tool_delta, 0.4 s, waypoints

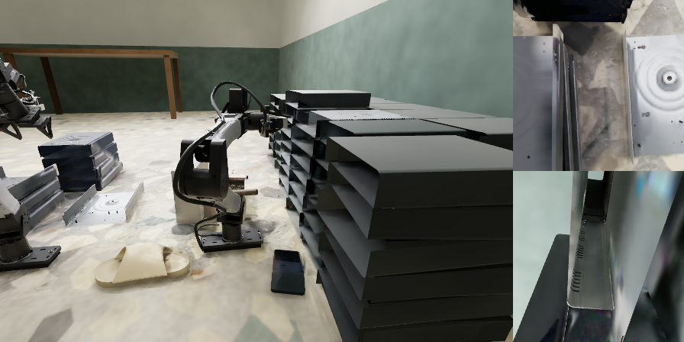R 107 142 844, 97 4 25, 0 99 -13, 19. L -769 194 850, -5 88 46, 99 0 12, 92. Camera 514, 0 36 93, 100 0 0

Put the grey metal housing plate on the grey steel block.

R576481541501535515501 L500500500500500500500
